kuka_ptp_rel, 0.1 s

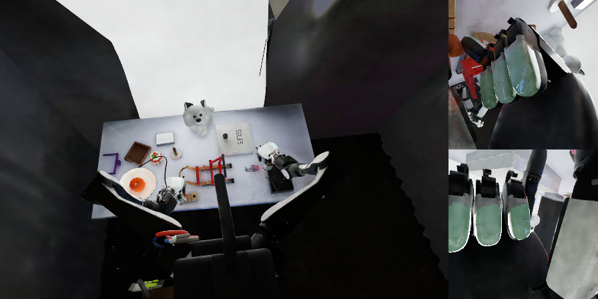R joints -67 -47 52 -160 -40 118, 387 -237 45, -14 55 -82, -97 -26 -1, 35, tips 30 97 69, 35 39 76, 15 70 -3, 30 67 -19, 44 66 -31. L joints 70 -42 17 -48 -66 86, 242 175 66, -8 -27 -96, 100 -4 -8, 15, tips 9 -94 84, 7 -52 87, 16 -80 19, 36 -79 13, 54 -79 7. Camera -182 -5 1281, 48 -3 -88, -9 -100 -1

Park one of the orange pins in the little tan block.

R: GRIP(40.0)
L: PTP_REL {A1 -0.11, A2 -0.34, A3 0.23, A4 0.20, A5 -0.01, A6 -0.06}
L: GRIP(0.0)
